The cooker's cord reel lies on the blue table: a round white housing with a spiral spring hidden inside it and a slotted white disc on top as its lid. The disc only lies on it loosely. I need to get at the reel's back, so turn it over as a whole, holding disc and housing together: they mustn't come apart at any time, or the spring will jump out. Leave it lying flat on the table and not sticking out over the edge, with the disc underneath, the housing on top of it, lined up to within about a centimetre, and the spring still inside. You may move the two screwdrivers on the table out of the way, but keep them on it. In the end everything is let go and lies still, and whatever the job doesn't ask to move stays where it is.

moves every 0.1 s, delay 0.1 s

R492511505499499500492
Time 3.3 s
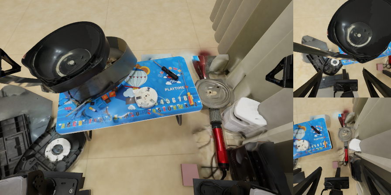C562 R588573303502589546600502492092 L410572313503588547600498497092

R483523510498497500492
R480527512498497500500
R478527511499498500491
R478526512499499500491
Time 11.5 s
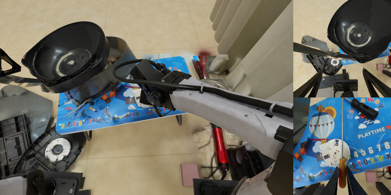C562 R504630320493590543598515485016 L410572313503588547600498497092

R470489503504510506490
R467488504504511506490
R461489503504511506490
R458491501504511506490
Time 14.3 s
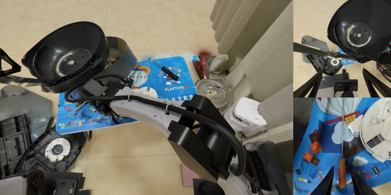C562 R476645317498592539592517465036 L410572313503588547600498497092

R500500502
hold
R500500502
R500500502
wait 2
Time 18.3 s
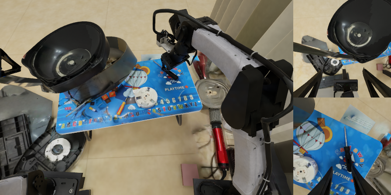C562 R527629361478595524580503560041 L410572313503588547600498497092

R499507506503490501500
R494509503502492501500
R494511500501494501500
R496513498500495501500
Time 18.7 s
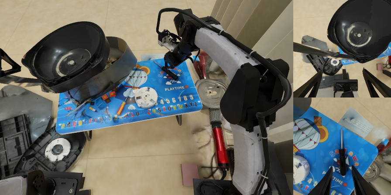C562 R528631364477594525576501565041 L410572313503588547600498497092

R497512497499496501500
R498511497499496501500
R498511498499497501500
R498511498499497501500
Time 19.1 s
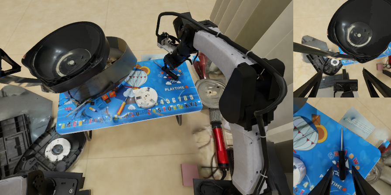C562 R528634365476594525574501567041 L410572313503588547600498497092

R498509497499497501500
R498506496499497501500
R497504495
R497503495
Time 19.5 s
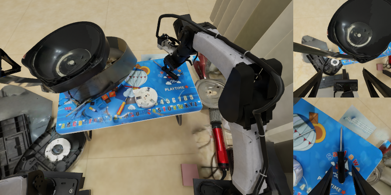C562 R529635365476594525574501567041 L410572313503588547600498497092

R497503495
R497502496
R496500496
R497500496
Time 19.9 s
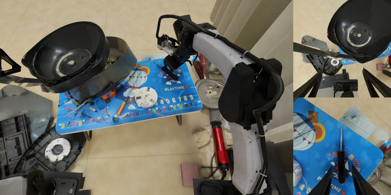C562 R529636365476594524574501568041 L410572313503588547600498497092

R497500496
R497500496
R497501496
R497500496
R497499497
R497498498
R497498498
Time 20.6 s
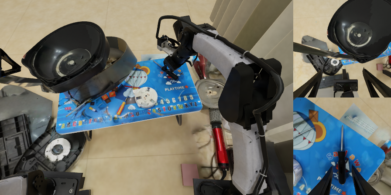C562 R528637365475594524573502568041 L410572313503588547600498497092

R497498498
R497498498
R497498498
R498498498
R498498498
R499497499
R499495500
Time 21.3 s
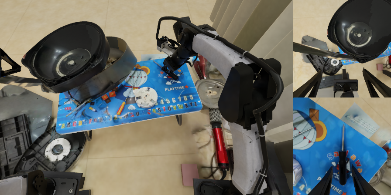C562 R528638364475594523573503569041 L410572313503588547600498497092

R498494500
R498494501
R499500501501501500500
R500504502
R501508501500503500500
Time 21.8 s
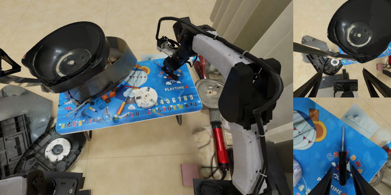C562 R528638365475594524573502569041 L410572313503588547600498497092

R501507500
R501508499
R501509500
R502511499
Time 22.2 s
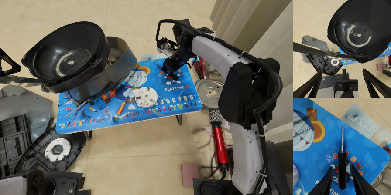C562 R528640365474594524573502568041 L410572313503588547600498497092

R501511499
R502511499
R502509499499502499460
R501507499499502499460
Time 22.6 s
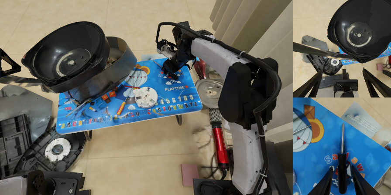C562 R528642365474593525573502568021 L410572313503588547600498497092

R502506498499502499480
R502506498499502499480
R502506498499502499480
R502506498
R502506498
R502506498
R502506498
R502506498
R502506497
R502506497
R502506497
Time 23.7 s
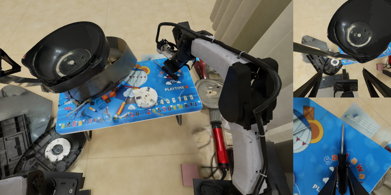C562 R528642365474593525573502568020 L410572313503588547600498497092

R502506497
R502506497
R502506497
R502506497
R502506497
R502483497501501501490
R502460497503501504490
R502452492505508505490
R502446490507515505490
R501450490508522505490
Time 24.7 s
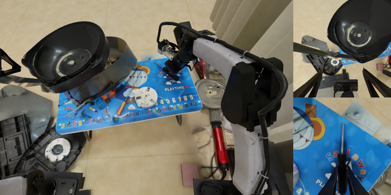C562 R529639362474593525575504566020 L410572313503588547600498497092

R501459489507526503490
R501472485505528502490
R498479483504529501490
R498480483504529501490
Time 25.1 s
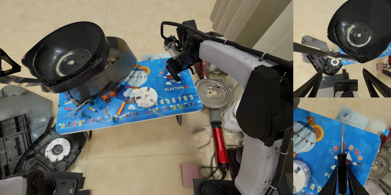C562 R531634357480592534590504543020 L410572313503588547600498497092

R500477485505530501490
R502474487506530501490
R502474488507531501490
R501475488507531501490
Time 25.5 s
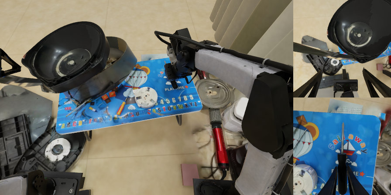C562 R531635350491593537598503518020 L410572313503588547600498497092

R501476487507531501490
R502476487507530501490
R503477486507531501490
R504477485507531501490
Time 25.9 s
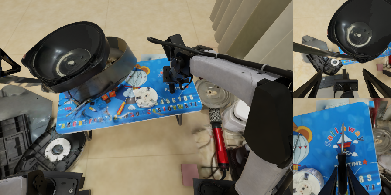C562 R531635345500593538600502494020 L410572313503588547600498497092

R503477485508531501490
R503477485508531501490
R503477486509531501490
R503477486509531501490
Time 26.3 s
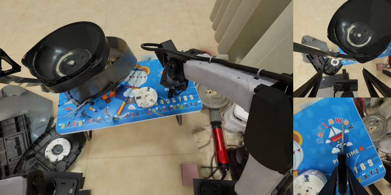C562 R532635337514593535593500463020 L410572313503588547600498497092

R503477487509530501490
R502477488510530501490
R500477490511530501490
R499477491511530501490
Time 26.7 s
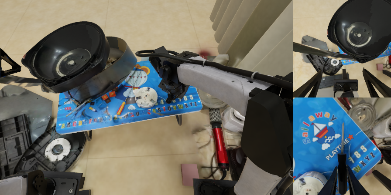C562 R533635329525593528579497439020 L410572313503588547600498497092

R497478493511530501490
R497484494510530501490
R497492493508530501490
R497503497505523502490
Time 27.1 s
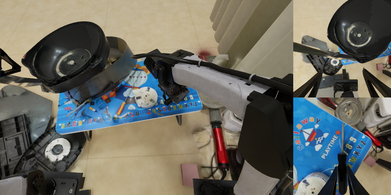C562 R533633323532592522558499419020 L410572313503588547600498497092

R496507501503515502490
R495506504502509503490
R496505504501505503490
R497503504501504502490
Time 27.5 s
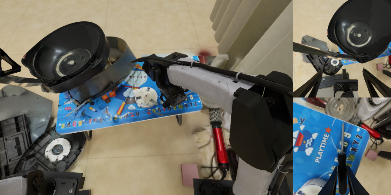C562 R533637322533593517549499413020 L410572313503588547600498497092

R497502504501503502490
R499504504
R499504505
R502505504
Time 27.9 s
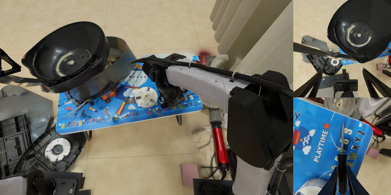C562 R531640322530594516547499412020 L410572313503588547600498497092

R503504503
R504502502501501498530
R504500502501501498530
R504499502501501498522
